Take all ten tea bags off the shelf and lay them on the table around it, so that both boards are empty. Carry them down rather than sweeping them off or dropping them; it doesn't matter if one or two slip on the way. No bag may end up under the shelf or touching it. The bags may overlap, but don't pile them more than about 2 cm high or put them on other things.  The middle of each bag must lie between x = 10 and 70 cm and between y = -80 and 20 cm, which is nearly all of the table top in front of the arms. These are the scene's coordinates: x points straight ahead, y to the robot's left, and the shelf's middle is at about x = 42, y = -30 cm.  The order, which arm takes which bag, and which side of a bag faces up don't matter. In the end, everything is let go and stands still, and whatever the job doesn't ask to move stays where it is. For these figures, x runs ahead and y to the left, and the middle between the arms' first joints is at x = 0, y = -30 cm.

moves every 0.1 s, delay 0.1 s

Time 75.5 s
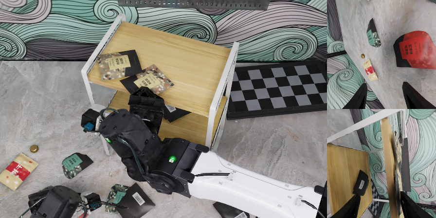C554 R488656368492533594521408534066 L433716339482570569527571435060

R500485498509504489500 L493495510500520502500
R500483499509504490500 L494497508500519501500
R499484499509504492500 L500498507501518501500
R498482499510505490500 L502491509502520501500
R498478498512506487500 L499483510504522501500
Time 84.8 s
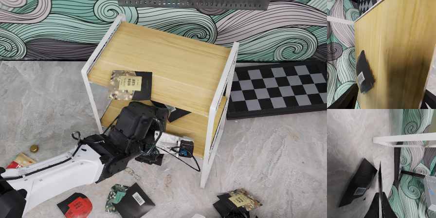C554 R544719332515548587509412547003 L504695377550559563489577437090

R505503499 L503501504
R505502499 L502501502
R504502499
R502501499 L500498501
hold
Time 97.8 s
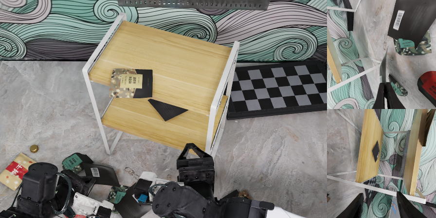C554 R514668341493537593495407537055 L458712350547560565470580448003

R471479507507497500500 L497506505499501503498
R469478508508497500500 L501497504502502501498
R462474511508497501500 L501495505
R470480508507498501500 L501495505
R470479510507498501500 L501495505
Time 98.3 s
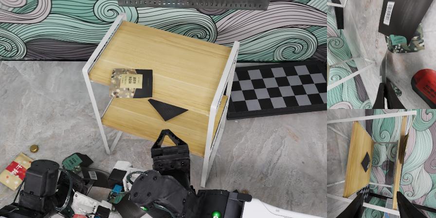C554 R501659345489530595494405529055 L456717351543566561467575442003

R470478513507498501500 L502497503
R464474517507497501500 L502499502
R472481514506498501500 L502499501
R475485520506498501500 L502498501
R475487525506497501500 L501497501
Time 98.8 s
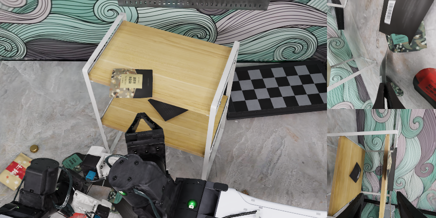C554 R490651349486522596495403522055 L456717352544566561465575443003

R473487529505497501500 L501498501
R476491528504496501500
R481494524503496501500
R485498521502496501500
R486499518501496501500
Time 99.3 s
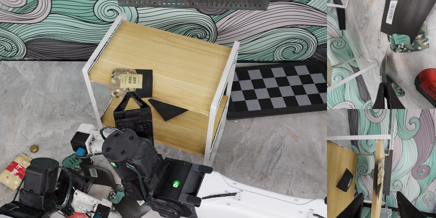C554 R484647360487518598495402517055 L456716352544565561466576444003

R486500515501496500500
R487501513501496500500
R488502511501496500500
R488503511501496500500
R488502511501497501500
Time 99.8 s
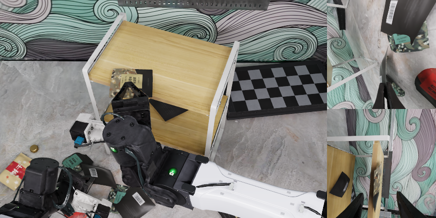C554 R483647366486517597495402517055 L456716352544565561466576444003

R488501511501497501500
R489501508501497501500
R491502505501497501500
R491502503501497501500
R491502502500497501500
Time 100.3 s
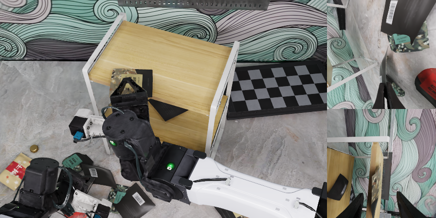C554 R482646368485517597495401516055 L456716352544565561466576444003

R491503502
R492503503
R493503502
R496502502
R498500501
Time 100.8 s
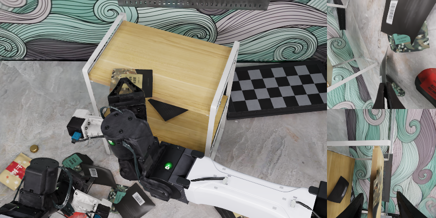C554 R480647369483517597495402517055 L456716352544565562466576444003

R499498500
hold
hold
hold
hold
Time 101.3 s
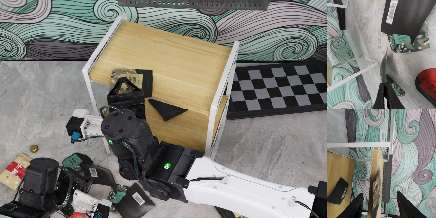C554 R480647369483517597495401516055 L456716352544565562466576444003

hold
R501500500500500499460 L500510501500500500540
R501500500500500499460 L501521502500500500540
R501500501500500500464 L498525497499500501540
R501500501500500500483 L494522491498500502540
L490504487500500502540
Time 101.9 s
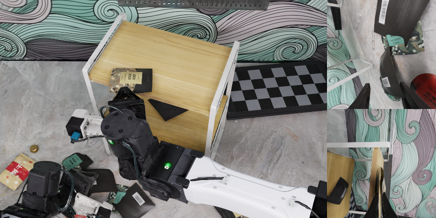C554 R480647369483517597495401516003 L456722351544567560466574443059

L487495484500500502522
R499496490500501499500 L494490486499499501506
R497492480500501498500 L503495487495499500500
R500489468500502496498 L508502489492499500500
R504489458499502495498 L508499494493497499500
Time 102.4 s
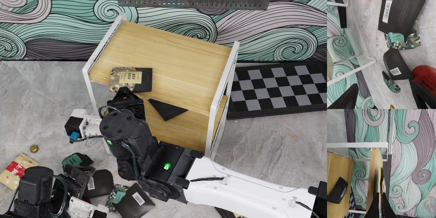C554 R479646367483517597495401516003 L455717349544564563467577445090

R511490458498503494498 L506493499496496499500
R524488459498505496498 L508490503497496498500
R535486461499506497498 L511489506497496498500
R540488459499505497498 L514489508497496498500
R534495470500505497498 L509494506497496499500
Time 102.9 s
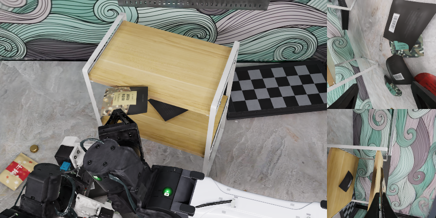C554 R478644352482520596488402518003 L459714349545564562470576442090

R536506474499505495498 L509495506497495500500
R538515475498505494498 L510494506497495500500
R543518471497505493498 L514491508498496499500
R536510477499504495498 L508493507499496499500
R540511481499505497498 L508494506498495499500
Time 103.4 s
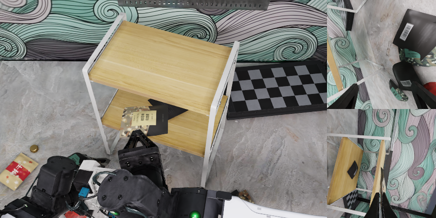C554 R489644339484522596485403520003 L465709351545564562474576440090

R544518483499506496498 L511492506498495499500
R548524480498506495498 L516489508499496498500
R539517484499505496498 L511492507499496499500
R540519488499506497498 L510493507499495499500
R543523491499507497498 L512492507499495499500
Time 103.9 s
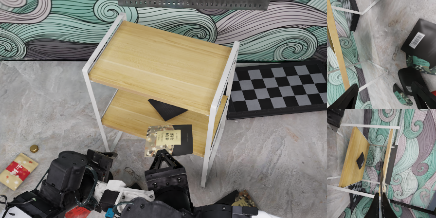C554 R500649333486526596484404524003 L470706353545563563479576439090

R549529490499507496498 L516489508499495498500
R540520492500506497498 L511492507499496499500
R540520494500507498498 L510493506499495499500
R541522496500508499498 L511493506499495499500
R547530496500508497498 L516491506499495499500
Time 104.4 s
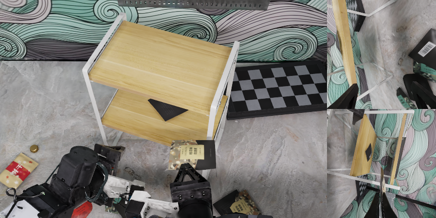C554 R510657330491530595485405528003 L475702355545561565483577439090

R539522496501507497498 L512492506499495499500
R538520498501507498498 L511492506499495499500
R538522500501508499498 L511493506499494499500
R545529501500509498498 L515491506499494499500
R537521501501508498498 L511494505499495499500
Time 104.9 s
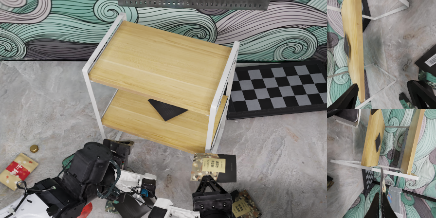C554 R522667329498533594488406533003 L482698356545560566488577438090

R537521502500509499498 L509496507499495499500
R538525503500509499498 L508498509499495500500
R544531504499511499498 L511497511499495500500
R535523502499508498498 L509497509500496500500
R533523502499508499498 L509497509500496499500
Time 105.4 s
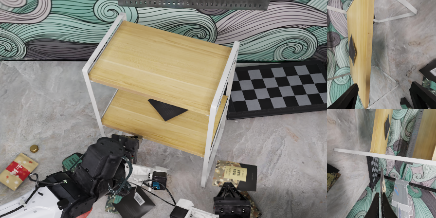C554 R535678330508535593493407536003 L487695358544559567493577437090

R535527502499509500498 L509497509500496499500
R542534503498512500498 L513496511500495499500
R532525502499509500498 L511495510501496499500
R530524501499509501498 L510498513501497500500
R531527502499510502498 L509500517
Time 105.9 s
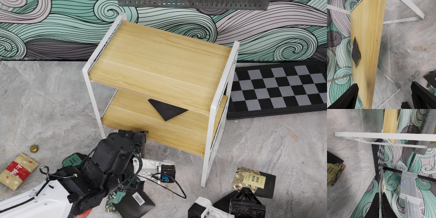C554 R545688332519538591498408539003 L491694361543559568496577436090

R538533502498513502498 L511501522
R530525501499510501498 L509499518
R528525500499510502498 L509498519
R530527500499511502498 L509498521
R536534500498514502498 L511498525
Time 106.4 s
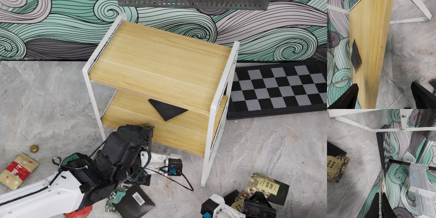C554 R555698333530540586507409540003 L495695366542560568496576435090

R529525499499511501498 L508499520
R526526498499511502498 L509499520
R526530498499512502498 L510500521
R529534496498513501498 L512500524
R524527496498510501498 L510501519
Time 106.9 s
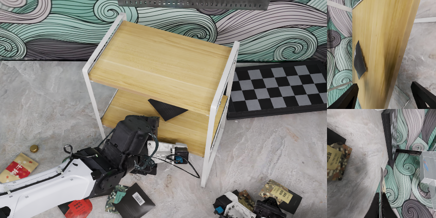C554 R564707334541543580517410540003 L498695372541559569498576436090

R517523496499508502498 L508501516
R513521496499508502498 L508500515
R514522495498508501498 L508500515
R513520494498507501498 L507501514
R513516494499506501498 L505501512
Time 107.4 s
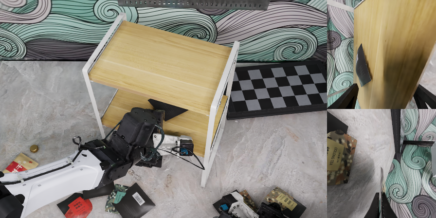C554 R569717334550547573525412540003 L501695377541559569498577436090

R512514493499505500498 L505501511
R513513493498505499498 L505501511
R513512493498504498498 L505502511
R514512492498504498498 L504503511
R514510492498504497498 L503502510
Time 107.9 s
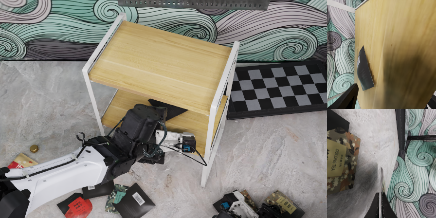C554 R570722335552549570531413538003 L502695379542559569498577436090

R513507492498503497498 L503502508
R512505492498502497498 L503501507
R511503492498501497498 L502502507
R511503492498501496498 L502502506
R512502492498501495498 L502502506
